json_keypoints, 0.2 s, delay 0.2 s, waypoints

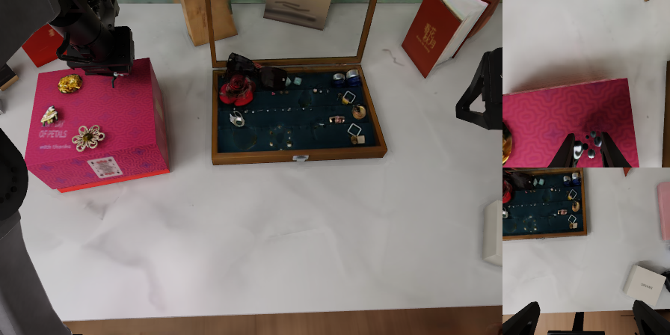R 275 -272 305, 44 0 -90, 0 -100 0, 92. L 511 253 133, 39 3 -92, 8 -100 0, 26. Camera 56 -2 559, 49 1 -87, 1 -100 0
{"right": {"points": [221.7, -272.5, 412.3, 274.8, -215.9, 305.0, 275.3, -327.9, 304.7]}, "left": {"points": [464.4, 248.9, 243.7, 513.3, 229.8, 133.4, 509.6, 275.9, 133.4]}}

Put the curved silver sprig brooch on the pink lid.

{"right": {"points": [221.6, -272.5, 412.4, 274.7, -215.9, 305.1, 275.2, -327.9, 304.7]}, "left": {"points": [477.3, 259.9, 235.5, 527.9, 242.2, 126.0, 524.4, 285.5, 125.9]}}
